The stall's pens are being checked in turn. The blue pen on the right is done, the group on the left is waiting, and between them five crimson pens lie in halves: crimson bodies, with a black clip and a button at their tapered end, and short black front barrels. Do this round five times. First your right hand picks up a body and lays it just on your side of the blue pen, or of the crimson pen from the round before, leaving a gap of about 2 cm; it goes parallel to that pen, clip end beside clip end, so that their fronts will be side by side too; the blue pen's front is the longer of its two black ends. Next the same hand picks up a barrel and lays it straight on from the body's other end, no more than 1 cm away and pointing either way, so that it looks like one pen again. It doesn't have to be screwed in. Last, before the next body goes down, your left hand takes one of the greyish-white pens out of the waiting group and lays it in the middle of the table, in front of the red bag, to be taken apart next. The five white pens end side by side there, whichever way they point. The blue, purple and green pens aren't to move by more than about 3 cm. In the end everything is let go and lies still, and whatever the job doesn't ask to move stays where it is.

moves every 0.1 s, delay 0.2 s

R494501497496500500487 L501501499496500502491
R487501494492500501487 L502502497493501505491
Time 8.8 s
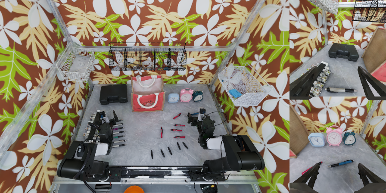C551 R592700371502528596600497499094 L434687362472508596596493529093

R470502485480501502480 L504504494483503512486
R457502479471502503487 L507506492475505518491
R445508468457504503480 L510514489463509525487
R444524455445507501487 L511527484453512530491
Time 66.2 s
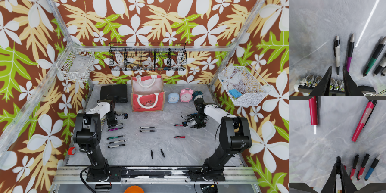C551 R592719354501600498477503597009 L443719356500600500524500403022

R500511507
R500510505
R500508502
R500508500
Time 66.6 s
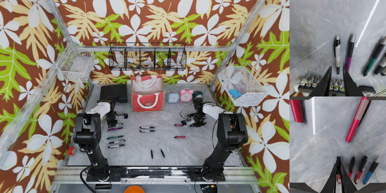C551 R592722357501600499477501597009 L443719356500600500524500403022

R500506499
R500506498
R500506498 L500506501
R500506498 L500512503
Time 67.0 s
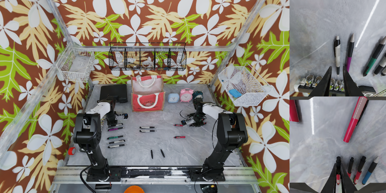C551 R592722357501600500477500597009 L443719356500600500524500403022

R505504500 L500515502
R509502502 L500517501
R509501502 L500515498
R506501502 L499514497
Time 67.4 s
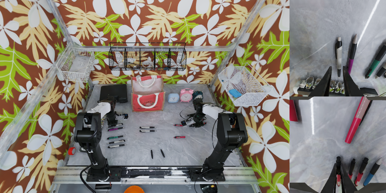C551 R593724357501600500477501597009 L443721357500600500524500403022

R502501502500499500516 L499514496
R500501502500499500516 L499513497
R500494502500499500512 L500513496
R500486502 L500513495
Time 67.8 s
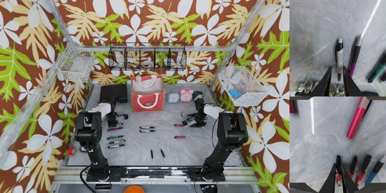C551 R594724357501600499477501597024 L443724357500600501524501403022

R499472503 L500512495499499500483
R498460502501501500500 L500511494499499500483
R484457501502508500500 L500503493498499500492
R471460498501515500500 L500493494
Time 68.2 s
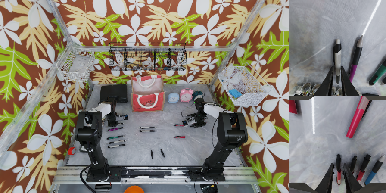C551 R594721358501600498476502597025 L443725357500600501524501403010

R452475496500522500505 L501475495
R440488496499526500505 L502458494
R450500496500523500500 L515452493500501500490
R464507498500519500500 L528455489501503500490
